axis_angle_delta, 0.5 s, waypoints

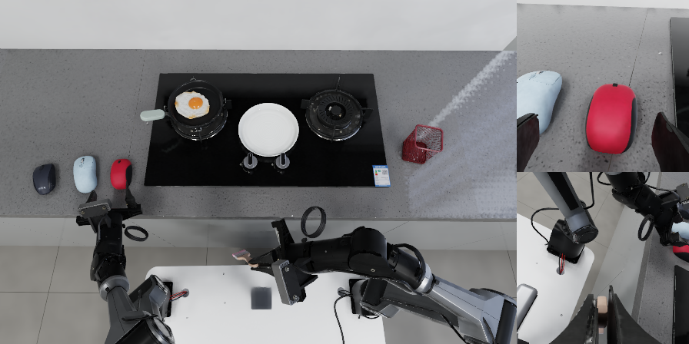R 57 10 235, -3 84 -54, 90 26 36, 5. L 261 400 69, 92 24 -32, 22 -97 -11, 80. Camera -3 4 893, 36 0 -93, -1 -100 -1

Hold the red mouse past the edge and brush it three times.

right position: 0.0 0.0 0.0; rotation: 0.14 0.35 -0.93 0.1; gripper: 0.0
left position: 0.2 0.0 -0.2; rotation: -0.73 0.48 -0.48 0.7; gripper: 8.0
